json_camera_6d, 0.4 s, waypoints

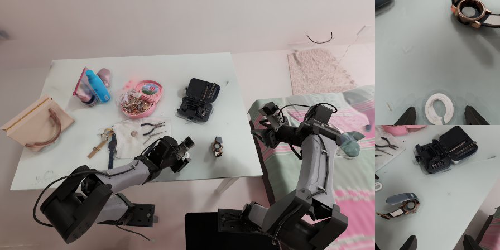R 261 9 711, -53 -18 83, 72 -61 32, 54. L -13 131 837, 55 -1 84, 59 72 -37, 56. Camera 827, 0 -46 -89
{"right": {"position": [0.261, 0.009, 0.711], "rotation": [-0.449, -0.767, -0.458, 0.719, -0.614, 0.325], "gripper": 0.054}, "left": {"position": [-0.013, 0.131, 0.837], "rotation": [0.597, -0.696, -0.399, 0.588, 0.718, -0.373], "gripper": 0.056}}

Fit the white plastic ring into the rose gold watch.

{"right": {"position": [0.261, 0.009, 0.711], "rotation": [-0.449, -0.767, -0.458, 0.719, -0.615, 0.324], "gripper": 0.055}, "left": {"position": [-0.010, 0.132, 0.847], "rotation": [0.591, -0.696, -0.409, 0.594, 0.718, -0.363], "gripper": 0.055}}
